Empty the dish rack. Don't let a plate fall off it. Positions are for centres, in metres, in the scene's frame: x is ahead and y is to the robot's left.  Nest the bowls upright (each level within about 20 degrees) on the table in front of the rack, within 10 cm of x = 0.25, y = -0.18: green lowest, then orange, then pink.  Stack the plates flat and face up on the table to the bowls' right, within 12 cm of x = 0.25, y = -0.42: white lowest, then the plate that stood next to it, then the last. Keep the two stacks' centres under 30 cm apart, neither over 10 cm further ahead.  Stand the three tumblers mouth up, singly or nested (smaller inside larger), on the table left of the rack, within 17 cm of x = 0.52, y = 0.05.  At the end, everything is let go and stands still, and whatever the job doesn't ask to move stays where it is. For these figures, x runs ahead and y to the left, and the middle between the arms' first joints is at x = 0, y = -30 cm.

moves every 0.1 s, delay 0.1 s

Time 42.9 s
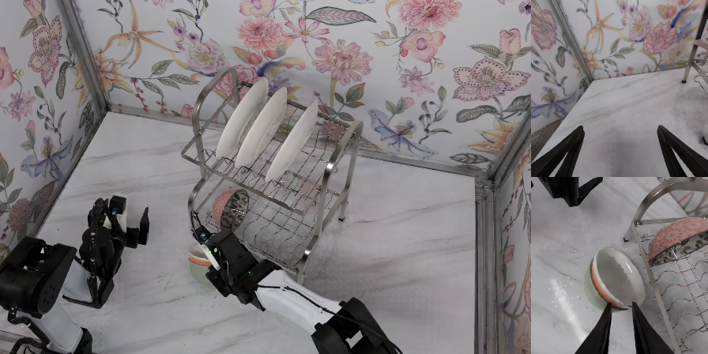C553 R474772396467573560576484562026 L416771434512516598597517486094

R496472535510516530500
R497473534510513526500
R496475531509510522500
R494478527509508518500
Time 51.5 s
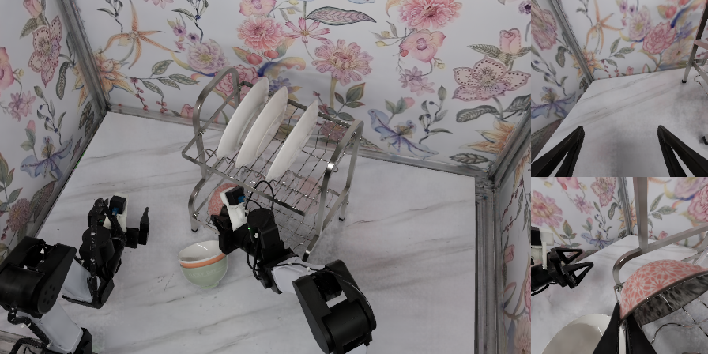C553 R468767422430527566571525565006 L416771434512516598597518486094

R499491502
R500493501
R500494501
R500496500
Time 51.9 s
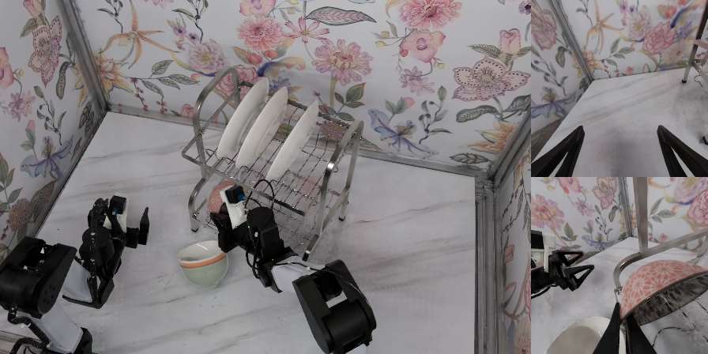C553 R468766423430526566571525566006 L416771434512516598597518486094

R500496500
R500497500
R501497500
R501498500
hold
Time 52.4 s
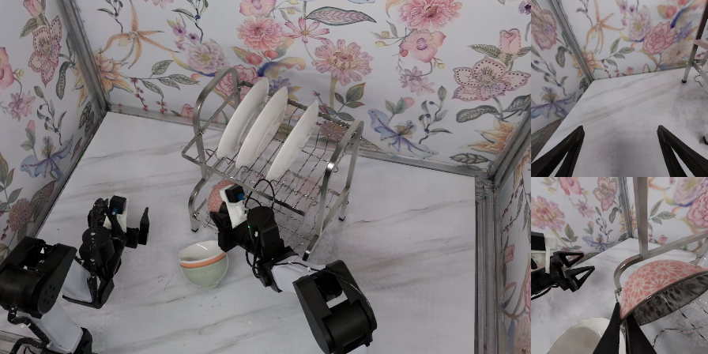C553 R468764423430525567571524566006 L416771434512516598597518486094

hold
R501503500
R500503500
R500503500
R500503500
R501498497503500498495
R501493494507501496495
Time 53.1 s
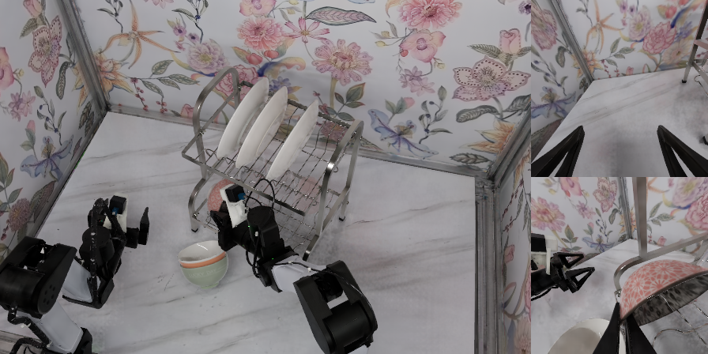C553 R468764423430525567572523566006 L416771434512516598597518486094

R496487481510499492495
R492484469511498488495
R490490469508497489495
R486498465504495487495
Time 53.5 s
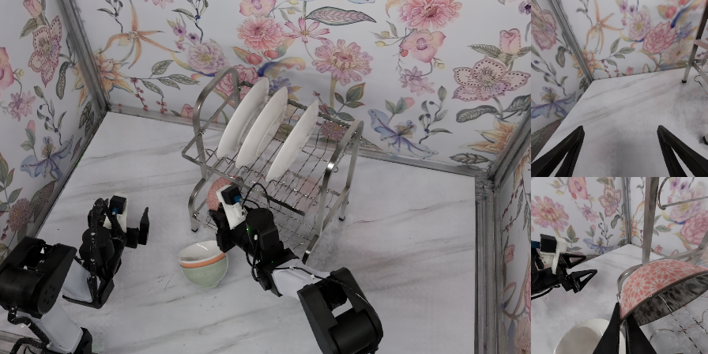C553 R466755417431521569572510569006 L416771434512516598597518486094

R487509464500494484495
R490519464497495482495
R489522464497492479495
R491523466497491476495
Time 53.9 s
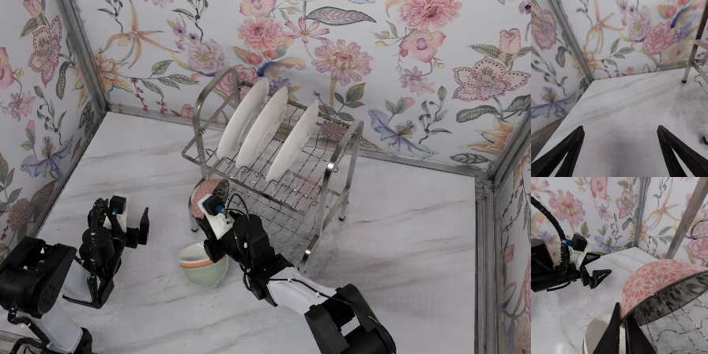C553 R461751408429526565567498574006 L416771434512516598597518486094

R495527473497490473495
R497525478498489471495
R497521482499488471495
R498519482499487471495
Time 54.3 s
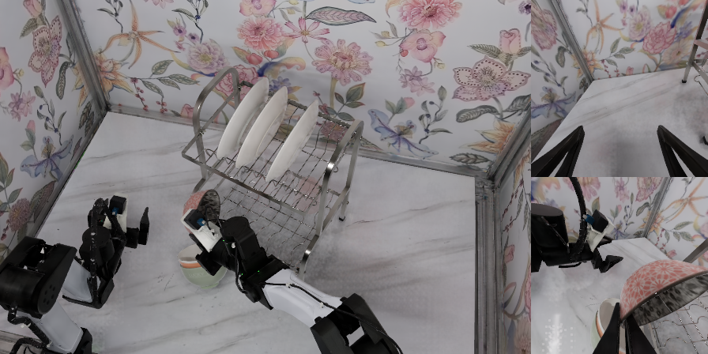C553 R459754402431543558557482580006 L416771434512516598597518486094

R498520480499486471495
R498522479499486471495
R499525479498486470495
R500529479497487469495
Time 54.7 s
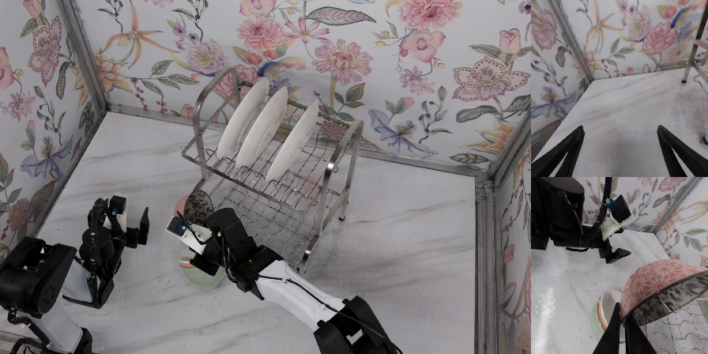C553 R457753398436556552540466585006 L416771434512516598597518486094

R502533482496487468495
R505540485495487467495
R509545488494488465495
R511545489494488465495
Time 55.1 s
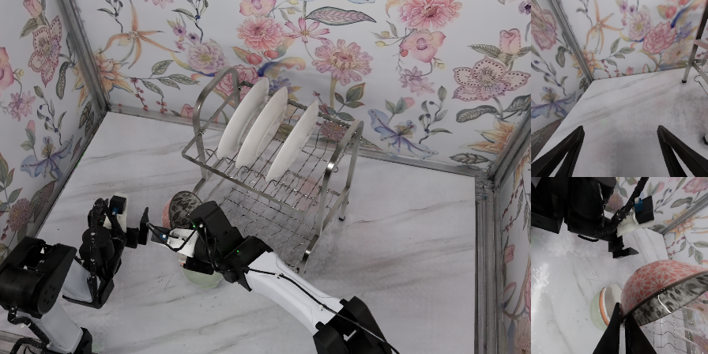C553 R455752395444568547519455587006 L416771434512516598597518486094

R513542491495488465495
R515540493495487466495
R518539495495487465495
R520540497494487465495
